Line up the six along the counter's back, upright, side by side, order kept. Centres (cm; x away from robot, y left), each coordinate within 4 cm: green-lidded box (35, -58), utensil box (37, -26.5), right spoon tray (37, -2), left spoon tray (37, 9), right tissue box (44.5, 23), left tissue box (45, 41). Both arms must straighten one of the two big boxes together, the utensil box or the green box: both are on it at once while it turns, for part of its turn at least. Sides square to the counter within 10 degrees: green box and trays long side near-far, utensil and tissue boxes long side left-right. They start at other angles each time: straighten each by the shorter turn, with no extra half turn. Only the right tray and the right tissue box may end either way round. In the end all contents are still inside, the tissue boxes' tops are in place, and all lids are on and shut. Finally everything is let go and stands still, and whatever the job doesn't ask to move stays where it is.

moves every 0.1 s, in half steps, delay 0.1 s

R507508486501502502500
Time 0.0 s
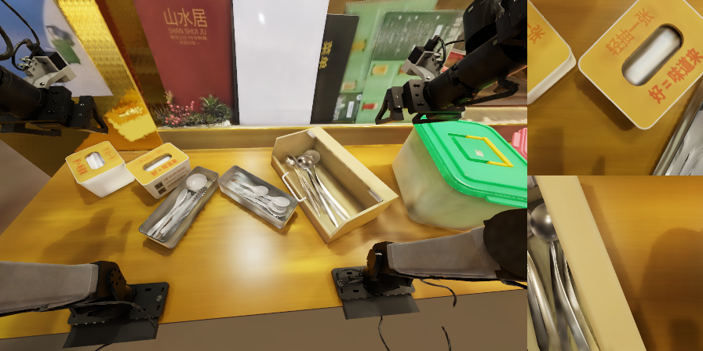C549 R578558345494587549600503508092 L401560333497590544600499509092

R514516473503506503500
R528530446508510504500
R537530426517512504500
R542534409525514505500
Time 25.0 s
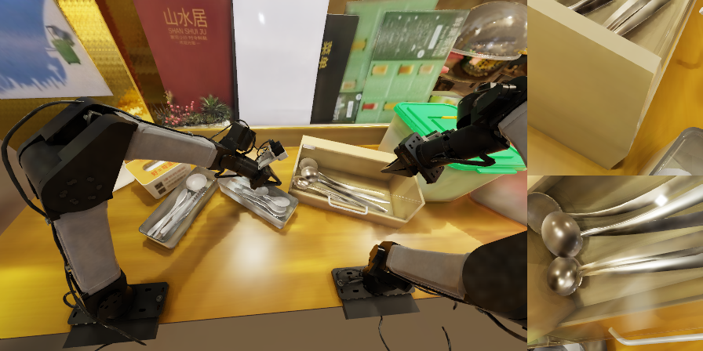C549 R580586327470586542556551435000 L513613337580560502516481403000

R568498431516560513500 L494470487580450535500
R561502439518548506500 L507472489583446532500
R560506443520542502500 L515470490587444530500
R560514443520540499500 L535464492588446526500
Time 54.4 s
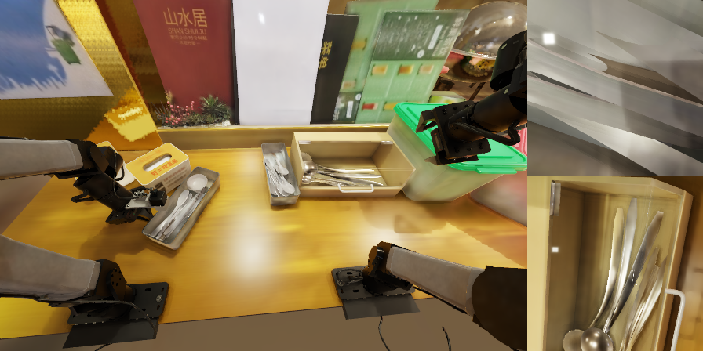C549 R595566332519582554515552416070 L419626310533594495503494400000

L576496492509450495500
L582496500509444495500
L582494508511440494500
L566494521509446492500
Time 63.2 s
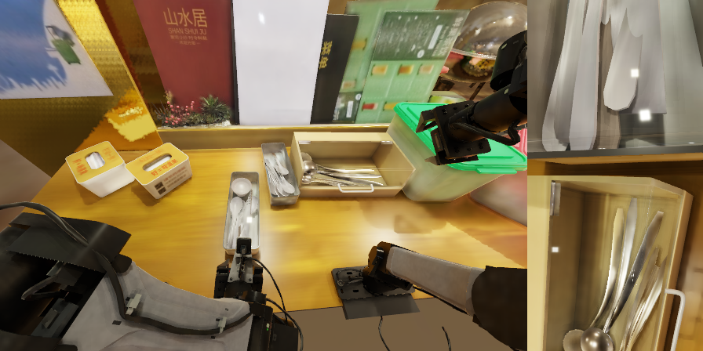C549 R595566332519582554515552416070 L486629286491564576599512502057

L488474595525502505500
L488468603524504507500
L491464609524506507500
L493462609524506507500
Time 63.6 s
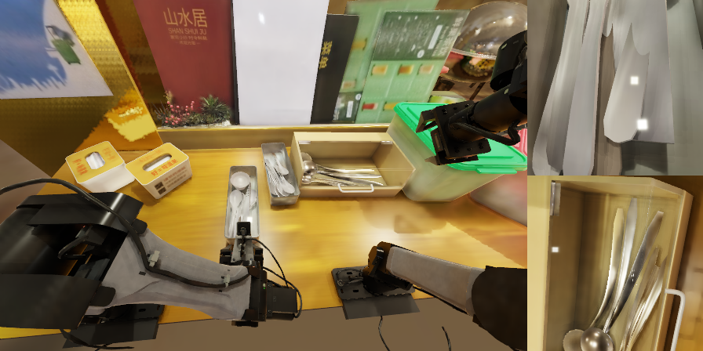C549 R595566332519582554515552416070 L486630299489564576599510506057

L493462609524506507500
L495462608522504508500
L493460609522502508500
L494460603524500507500
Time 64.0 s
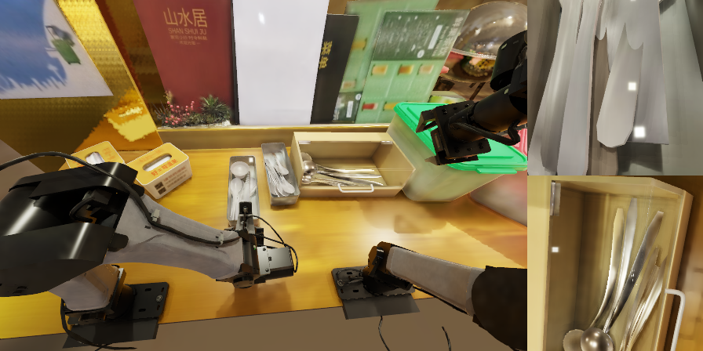C549 R595566332519582554515552416070 L487630311489563577599509506057

L492462597524500507500
L491462577522500508500
L490464560519500508500
L487468541519500508500
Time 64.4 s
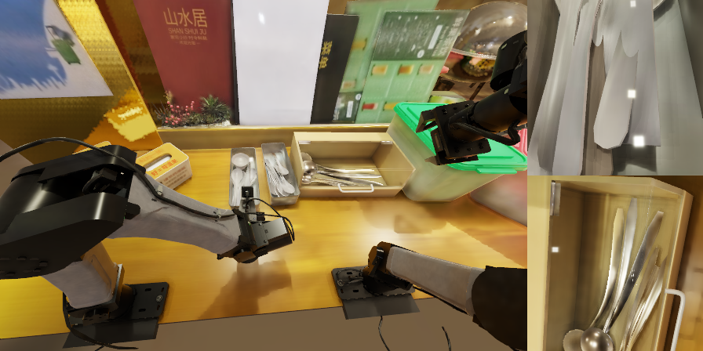C549 R595566332519582554515552416070 L487629322489562578599509506057

L487470531519498508500
L483470527518496506500
L482472525518496506500
L482472525518496506500
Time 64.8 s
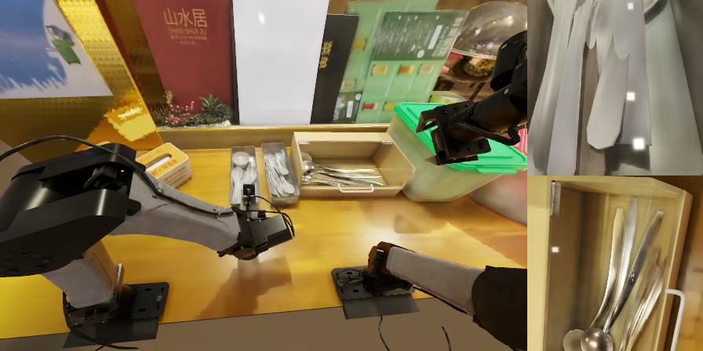C549 R595566332519582554515552416070 L488629323490562578599509505057

L480472526518494506500
L479472522516494507500
L481476518515494506500
L485480513512496505500
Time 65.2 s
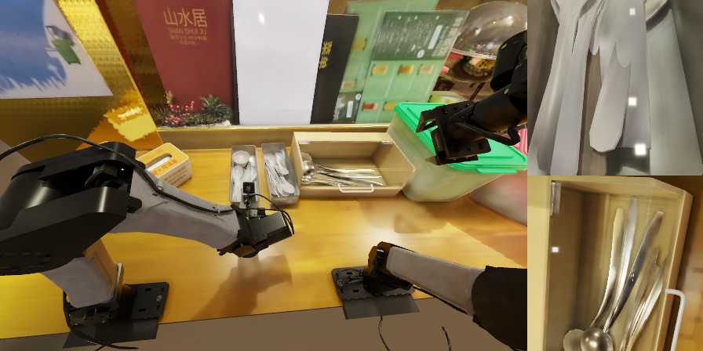C549 R595566332519582554515552416070 L487628325489559580599510506057

L488484507510498502500
L491488505506498501500
L494492502
hold
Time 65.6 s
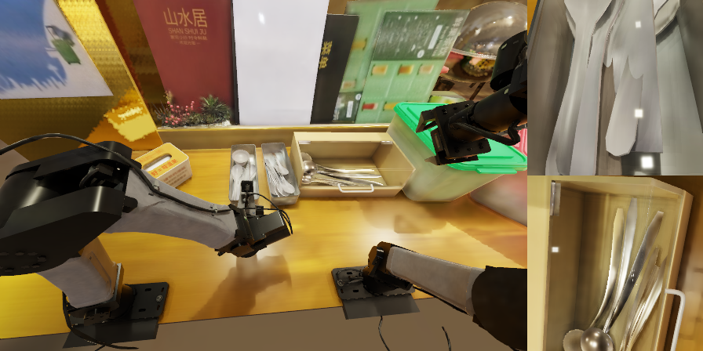C549 R595566332519582554515552416070 L486626326488555582599512507057

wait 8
L502504499
L502502483
L501500466
L496488451493500498500
L489480439490500498500
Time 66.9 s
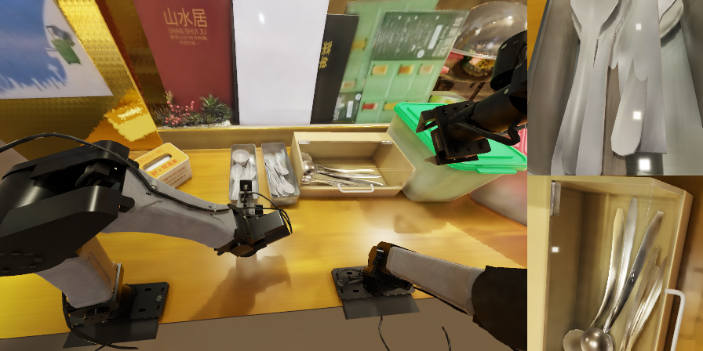C549 R595566332519582554515552416070 L485625326487555582599510508057

L469462437483498496487
L451454440476494496487
L420446457469490497493
L401446470462486498500
